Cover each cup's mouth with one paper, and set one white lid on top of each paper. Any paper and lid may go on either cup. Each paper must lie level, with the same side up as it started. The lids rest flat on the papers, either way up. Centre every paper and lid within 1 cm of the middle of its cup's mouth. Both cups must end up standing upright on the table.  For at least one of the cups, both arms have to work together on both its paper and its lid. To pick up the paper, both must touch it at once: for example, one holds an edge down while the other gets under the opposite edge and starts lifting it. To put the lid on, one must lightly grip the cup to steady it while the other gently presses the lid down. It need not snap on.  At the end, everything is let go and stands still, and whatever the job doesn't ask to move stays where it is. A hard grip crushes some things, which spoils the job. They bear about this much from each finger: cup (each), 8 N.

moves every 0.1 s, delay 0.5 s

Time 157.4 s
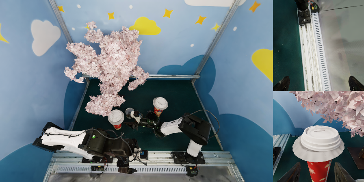C551 R485678334402504520520502598052 L507660271560579489481500402091

R493505499
R494506498
R495507498
R495507497
R496506497
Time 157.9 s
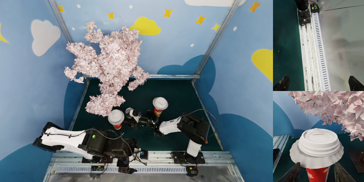C551 R483678335402503520520501598052 L507660271560579489481500402091

R496507497
R497507497499501497500
R497507497
R498507498
R500505500
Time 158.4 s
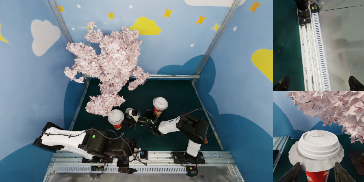C551 R482677335402503520520501598052 L507660271560579489481500402091

R500503501
hold
hold
hold
hold
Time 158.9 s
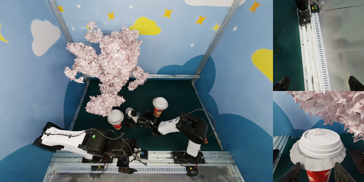C551 R481678334402504520520502598052 L507660271560579489481500402091

hold
hold
R499499500
R497500500
R496500500
R496500499
R498500499
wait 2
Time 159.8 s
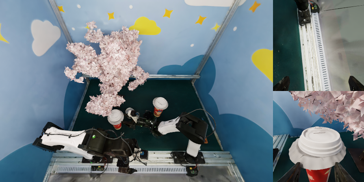C551 R481679335402506521521502598052 L507660271560579489481500402091

hold
hold
hold
hold
hold
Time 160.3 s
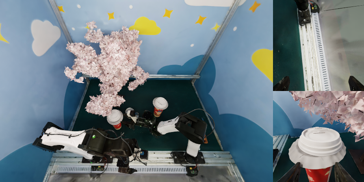C551 R480679335402505520521502598052 L507660271560579489481500402091

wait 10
R500500501500498500500
R500500502500496500500
R499500502500495500500
R499499502500493501500
R501499504500493501500
R502499504500493500500
R502498503500493500500
R501497502500493501500
R501499501500494500500
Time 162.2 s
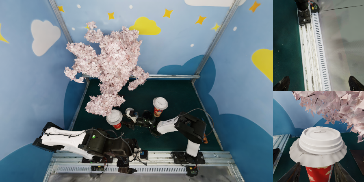C551 R479679334402506518519502598052 L507660271560579489481500402091

R502500501500496500500
R502500500
R502499501
R502499502
R502499503
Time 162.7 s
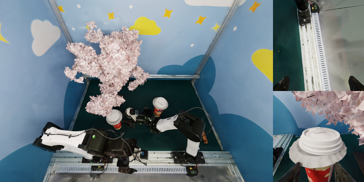C551 R479679336401505511511502599052 L507660271560579489481500402091

R501499502
hold
hold
hold
R502500500
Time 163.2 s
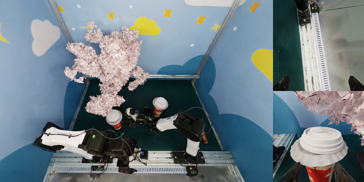C551 R479679335400505508508502600052 L507660271560579489481500402091

R503500500
R505500499
R508500499
R513500498
R519500496
R521498495500501499540
R520490494501502500540
R517487494502502501521
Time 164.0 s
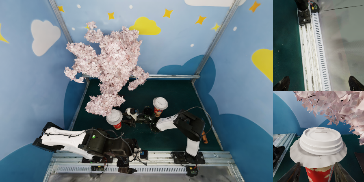C551 R480679336400505508508502600052 L507660271560579489481500402091

R515491495501503500500
R515497497500503498500
R515499497500503497500
R515498498500504497500
R513497498500504498500
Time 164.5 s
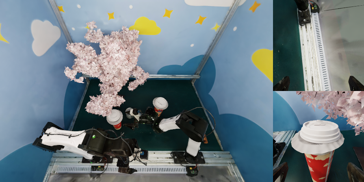C551 R485681336401508509509503600091 L507660271560579489481500402091

R510498499500503499500
R508500500
R507500500
R506500500
R506499499
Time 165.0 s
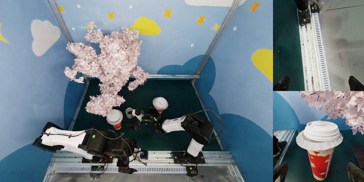C551 R488679334401509510510503599091 L507660271560579489481500402091

R505498500
R503496500
R501497501
hold
hold
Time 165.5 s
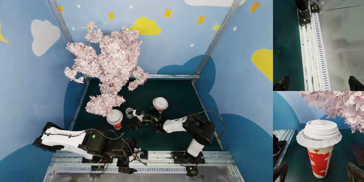C551 R490680334401510511511503599091 L507660271560579489481500402091

hold
R500501500522498496495
R500501500544496493495
R500500499562495491495
R500499500572494491495
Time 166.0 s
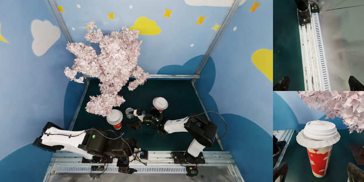C551 R491679334401510513513502599091 L507660271560579489481500402091

R500499499577493490495
R500499499579492490495
R499498500580492490495
R499498500581492489495
R494498500559495496495
R490497500538497502495
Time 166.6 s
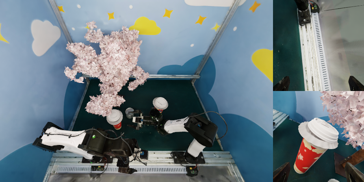C551 R491679333402511513505448585083 L507660271560579489481500402091

R487497501520498507495
R489500501510499506495
R488496500506499507495
R486491499505499508495
R484493498504499509495
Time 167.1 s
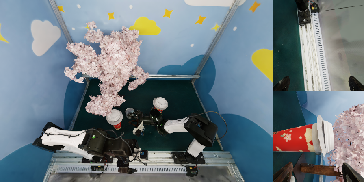C551 R491680333402512514491402520075 L507660271560579489481500402091

R483494499502499509495
R486494499501499508495
R490493499501499507495
R492493499500499506495
R493495498500499504495
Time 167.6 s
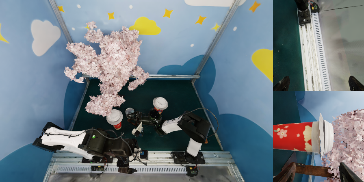C551 R488681334401504515496400503066 L507660271560579489481500402091

R493498498499499503495
R493499498499498502495
R494500498499498501495
R496500499499499501495
R498500498499499500495
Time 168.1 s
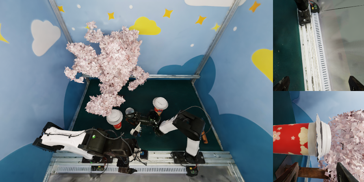C551 R486680334401498516502400500057 L507660271560579489481500402091

R499501498499499500495
R500501500500500500495
R500501500500500500495
R500501500500500500495
R500500500500500500495
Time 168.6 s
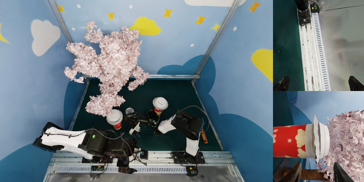C551 R485680334401496515504400501049 L507660271560579489481500402091

R500500500500500500495
R500500500500500500495
R500500500500500500495
R500500500500500500495
R500500500500500500495
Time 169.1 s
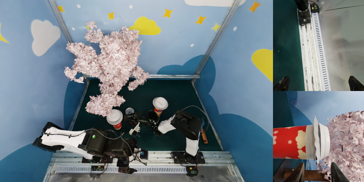C551 R484680334401496514504400501041 L507660271560579489481500402091

R500500500500500500495
R500500500500500500495
R500500500500500500495
R500500500500500500495
hold
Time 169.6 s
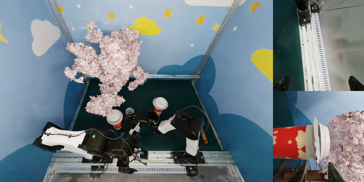C551 R484680334401496514504400501031 L507660271560579489481500402091

hold
hold
hold
R497500501
R494500501
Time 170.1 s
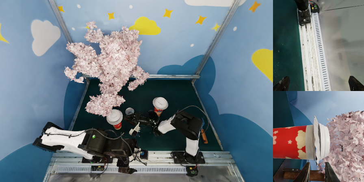C551 R484680334401496514504400501023 L507660271560579489481500402091

R492500501
R493501501
R493502501
R493503503
R495504503
R497505503
R499506502499501497500
R500506502499501497500
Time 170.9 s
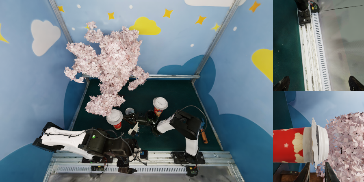C551 R482679334401495513506400501023 L507660271560579489481500402091

R500506502499501497495
R500505502499501498495
R500503502499501499495
R500502501500501499495
R500501501500501499495
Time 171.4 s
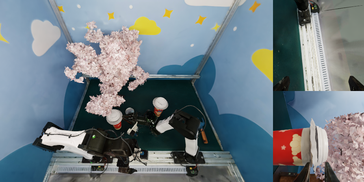C551 R481679334401494513506400500023 L507660271560579489481500402091

R500501500500500500495
R500499500501500500495
R500498499501500500495
hold
hold
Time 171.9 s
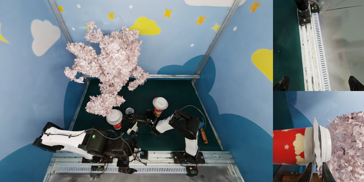C551 R481680334401496514504400502014 L507660271560579489481500402091

R500498499
R500498500
R500498500
hold
hold
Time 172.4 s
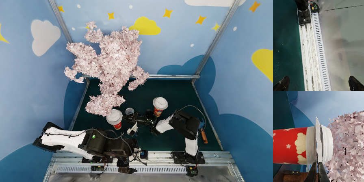C551 R481681335401497514503400502004 L507660271560579489481500402091

hold
hold
hold
R500498500
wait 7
R501498500
R502498499
R503498499
R504499499
R504502499
R505503499
R505505500
R504505499
R504506499
R504506498
